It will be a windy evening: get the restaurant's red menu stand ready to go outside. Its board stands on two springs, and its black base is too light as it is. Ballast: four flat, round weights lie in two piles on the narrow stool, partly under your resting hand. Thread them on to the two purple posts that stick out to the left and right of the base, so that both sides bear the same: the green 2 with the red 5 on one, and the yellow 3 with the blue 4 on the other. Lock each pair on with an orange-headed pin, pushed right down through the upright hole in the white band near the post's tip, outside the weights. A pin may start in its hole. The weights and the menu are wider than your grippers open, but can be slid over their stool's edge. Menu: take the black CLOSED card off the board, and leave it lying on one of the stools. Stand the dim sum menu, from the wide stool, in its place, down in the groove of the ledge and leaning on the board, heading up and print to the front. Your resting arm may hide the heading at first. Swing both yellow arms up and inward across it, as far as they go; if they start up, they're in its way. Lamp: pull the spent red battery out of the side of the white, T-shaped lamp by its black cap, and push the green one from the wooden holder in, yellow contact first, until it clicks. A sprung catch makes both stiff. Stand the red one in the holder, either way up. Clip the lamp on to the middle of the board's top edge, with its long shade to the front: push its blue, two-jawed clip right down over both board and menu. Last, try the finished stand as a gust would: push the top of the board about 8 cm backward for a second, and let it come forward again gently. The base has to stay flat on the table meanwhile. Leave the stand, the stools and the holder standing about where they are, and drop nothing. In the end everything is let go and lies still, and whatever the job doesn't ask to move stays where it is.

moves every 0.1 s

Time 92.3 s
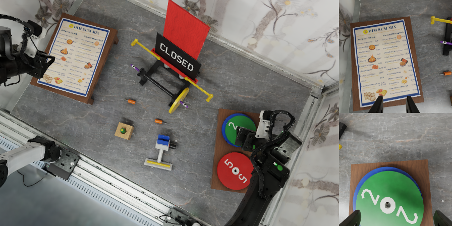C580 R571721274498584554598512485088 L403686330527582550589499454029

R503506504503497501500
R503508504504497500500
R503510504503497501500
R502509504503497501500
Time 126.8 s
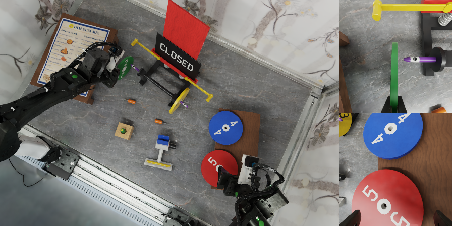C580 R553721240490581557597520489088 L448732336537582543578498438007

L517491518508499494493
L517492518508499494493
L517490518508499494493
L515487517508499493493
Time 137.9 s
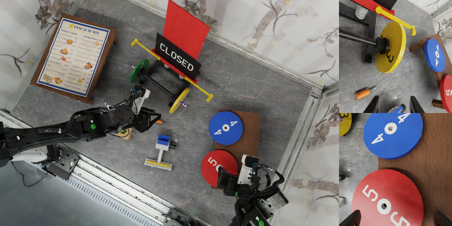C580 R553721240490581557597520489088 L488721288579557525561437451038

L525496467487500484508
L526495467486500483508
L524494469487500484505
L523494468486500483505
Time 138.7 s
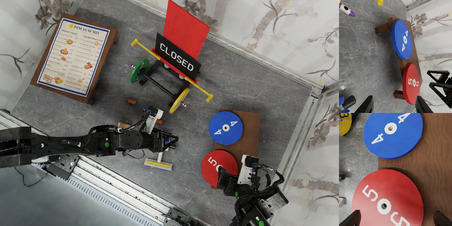C580 R553721240490581557597520489088 L504721267591539512541414470054

L516493472488498484500
L515494469486498483505
L515493468485498481500
L511494475487498483500
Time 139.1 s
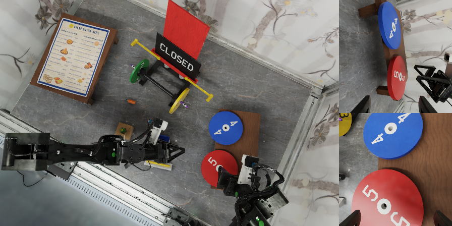C580 R553721240490581557597520489088 L510722255596528508529406482059

L509500471487499484500
L508501471487499484500
L506500477489499486500
L506504477491500488508
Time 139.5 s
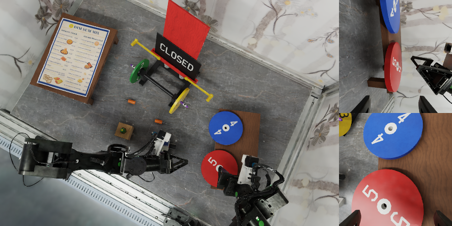C580 R553721240490581557597520489088 L513726246598520504521402492061

L506502481492500489508
L507503482493500490500
L508502483493500491500
L506494488495500491500
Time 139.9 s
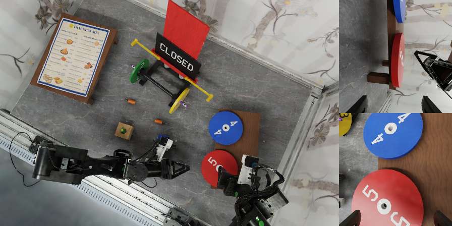C580 R553721240490581557597520489088 L515731240599516503516401497067

L508491494496500492500
L508492498497500493500
L510494499498500494500
L508498499498500496500
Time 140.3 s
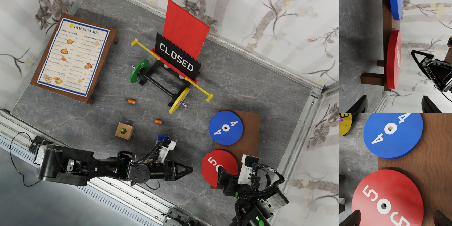C580 R553721240490581557597520489088 L518731239599512503512401500067

L507499500499500496500
L507498500499500497500
L507499500499500497500
L505498499499500497500
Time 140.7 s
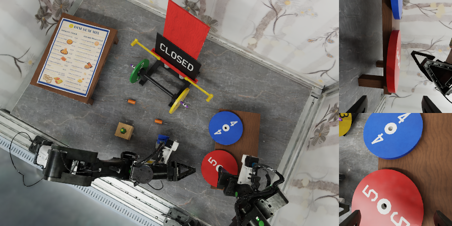C580 R553721240490581557597520489088 L520731239599511503511401500067

L502498499
hold
L499497500
L499497500
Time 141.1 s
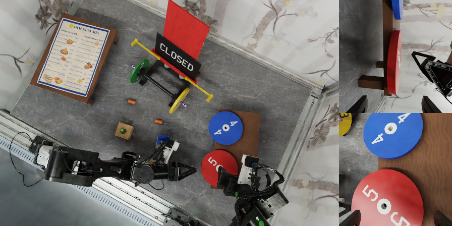C580 R553721240490581557597520489088 L521732239599511504511401500067

L499497500
L499497499
hold
hold
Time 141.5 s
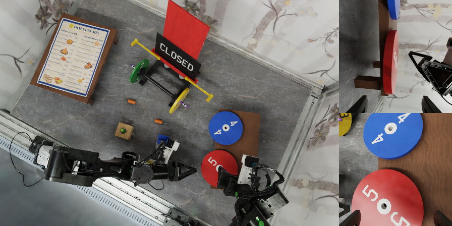C580 R553721240490581557597520489088 L521730239600509504509400501067

L499502500
L499503500
L498504500
L498503500
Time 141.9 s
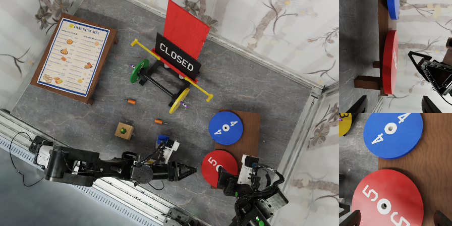C580 R553721240490581557597520489088 L521730239600508504508400501067

L499502500
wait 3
L507502500
L514503500
L521502500
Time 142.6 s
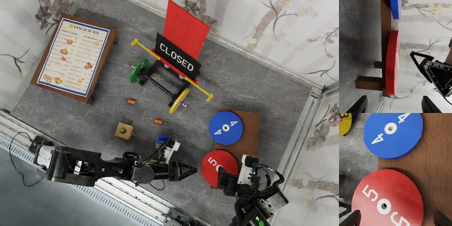C580 R553721240490581557597520489088 L522732239600509504509400501067

L523499501
L520498502
L515500503
L513502503
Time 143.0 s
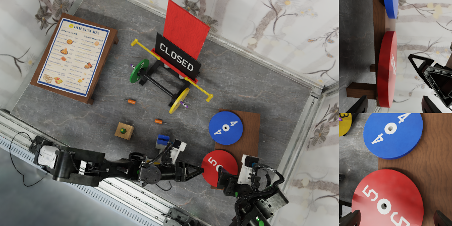C580 R553721240490581557597520489088 L528731238600507504507400501067

L512503502
L513502502
L513500502
L513500502
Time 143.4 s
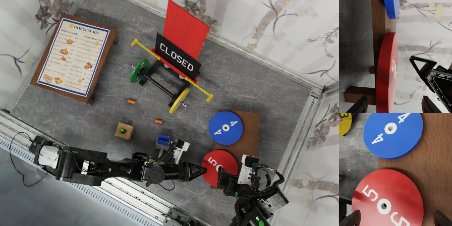C580 R553721240490581557597520489088 L531731239600508504508400501067

L510500502
L506501501
L504502501
L504501501
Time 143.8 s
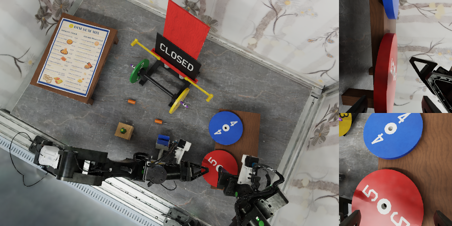C580 R553721240490581557597520489088 L532731239600508504508400501067

L504501501
L504500501
L503500501
L502500501500501500460
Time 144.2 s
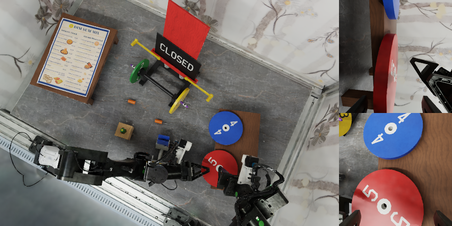C580 R553721240490581557597520489088 L533731239600509504509400501058

L501500501500500500460
L501500500500500500460
L501493500500500498471
L501490500499500497482
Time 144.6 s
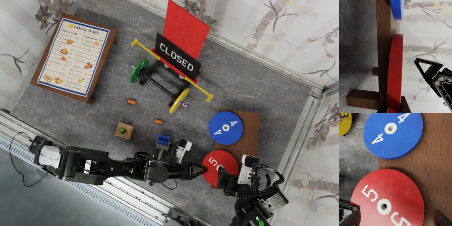C580 R553721240490581557597520489088 L533733239599511504511401501014

L501493500500500498486
L500495500500500499486
L500495500500500499486
L500496500
L500495500
L500495500
L500496500
L500496500
L500496500
L500496500
L500496500
L500496500
L500496500
L500496500
L500496500
L500497500
L500496500
L500497500
L500497500
L500497500
L500498500
